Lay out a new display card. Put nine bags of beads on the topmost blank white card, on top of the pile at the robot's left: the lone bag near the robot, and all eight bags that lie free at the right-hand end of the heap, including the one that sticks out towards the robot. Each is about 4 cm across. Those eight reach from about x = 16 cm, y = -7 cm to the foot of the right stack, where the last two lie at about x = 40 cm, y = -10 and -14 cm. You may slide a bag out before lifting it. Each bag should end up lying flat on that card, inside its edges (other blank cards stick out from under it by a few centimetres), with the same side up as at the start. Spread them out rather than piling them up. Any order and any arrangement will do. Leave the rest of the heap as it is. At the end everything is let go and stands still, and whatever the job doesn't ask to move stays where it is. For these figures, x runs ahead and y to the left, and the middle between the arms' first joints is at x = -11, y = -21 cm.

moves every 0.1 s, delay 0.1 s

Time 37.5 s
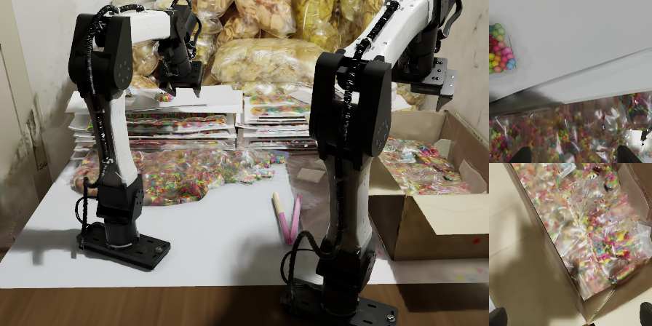C528 R579584462521587544592498460094 L463610541507585552599500487060

L568537472499503499500
L568542474499504499500
L567553476498505500500
L566561477496506501500
L558564479495505503500
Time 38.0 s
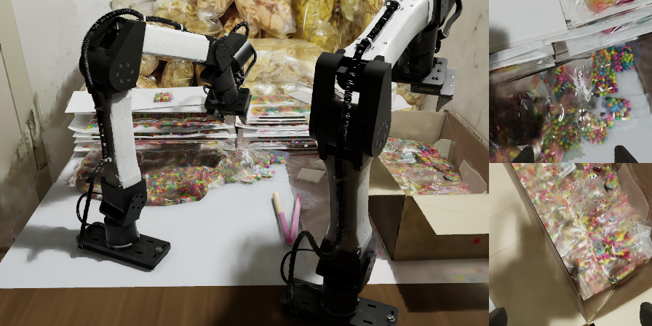C528 R579584462521587544592498460094 L495624528516586549596498472056

L551564481495505503500
L530558489496501504500
L514553496496498505500
L501539500496496505500
L496529501497496505500
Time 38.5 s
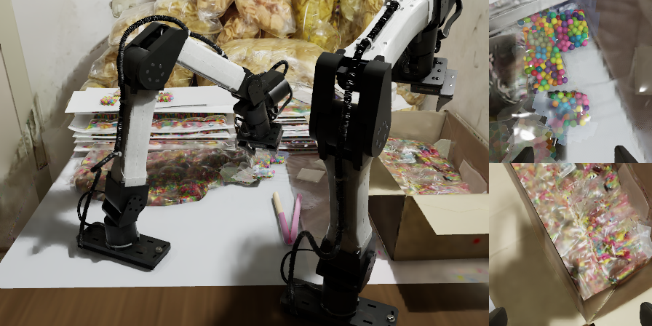C528 R579584462521587544592498460094 L512643522517589542594498465056

L495520500498497505500
L495515500499498504500
L495514499499498504500
L495513499499498504500
L494513499499498504500
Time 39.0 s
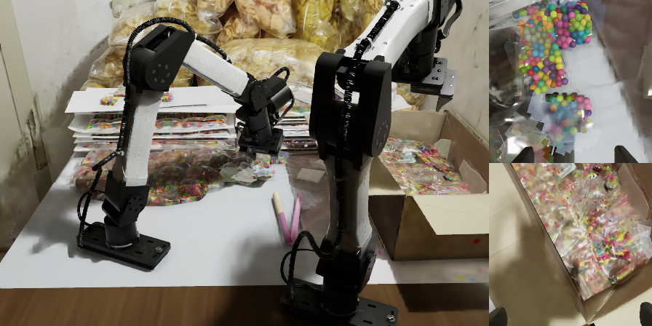C528 R579584462521587544592498460094 L512646523516590541594499466056

L494513498498498504500
L495512498498498503500
L496508498499499502500
L496504498
L497503498
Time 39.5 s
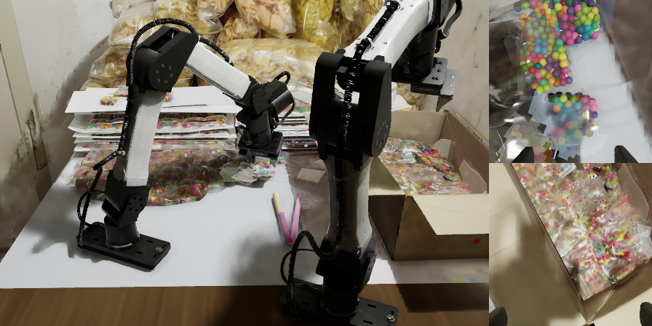C528 R579584462521587544592498460094 L512649523513590541595501468056

L497503498
L498502498
L499501498
hold
hold
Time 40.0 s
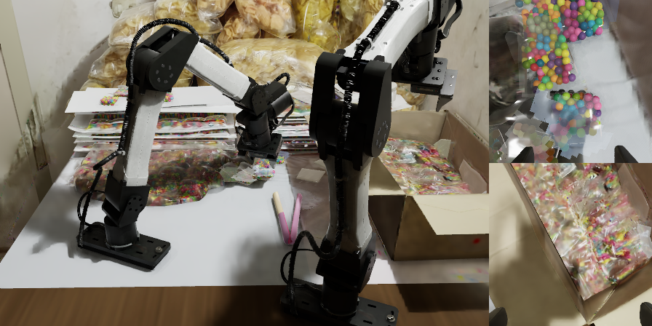C528 R579584462521587544592498460094 L511650522512591541595501468056

hold
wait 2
L505501504501501498500
L510504508503501497500
L509516510502501498500
L506528510500501500500
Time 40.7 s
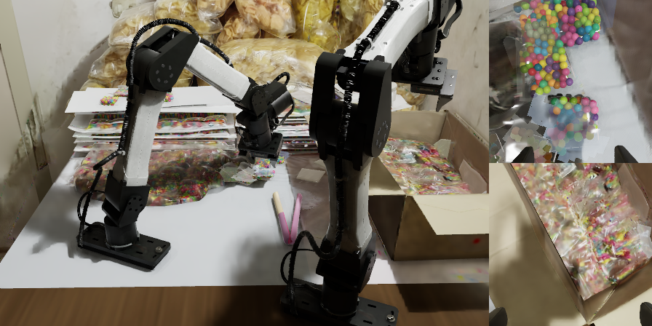C528 R579584462521587544592498460094 L512649524514589542595500468056

L501532507498501502500
L498527505498500502500
L500516504
L500509504499501501500
L499507504
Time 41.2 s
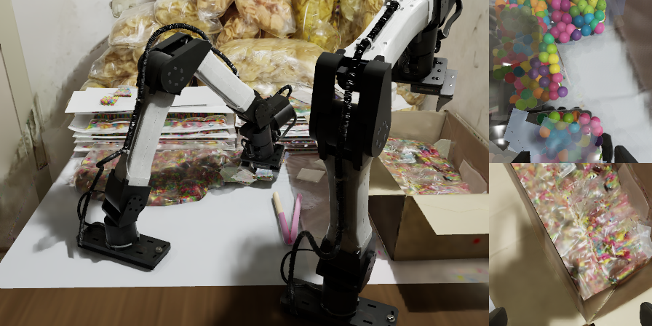C528 R579584462521587544592498460094 L513658524513590541595501468056

L498506503
L498505503
L499504503
L499504503
L499503503
